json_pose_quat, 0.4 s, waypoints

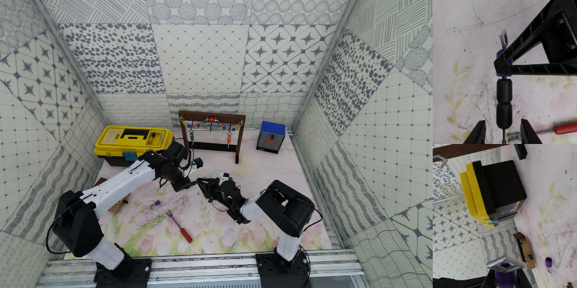R 312 17 120, 64 74 -20, -29 0 -96, 16. L 289 74 155, 17 -31 -94, -87 -49 0, 34. Camera -97 -28 876, 64 -4 -77, -4 -100 2
{"right": {"position": [0.312, 0.017, 0.120], "rotation": [0.613, -0.691, 0.349, -0.155], "gripper": 0.016}, "left": {"position": [0.289, 0.074, 0.155], "rotation": [0.090, 0.848, -0.499, 0.155], "gripper": 0.034}}

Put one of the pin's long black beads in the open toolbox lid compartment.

{"right": {"rotation": [0.613, -0.691, 0.350, -0.155], "gripper": 0.001}, "left": {"position": [0.289, 0.071, 0.135], "rotation": [0.090, 0.849, -0.498, 0.149], "gripper": 0.035}}
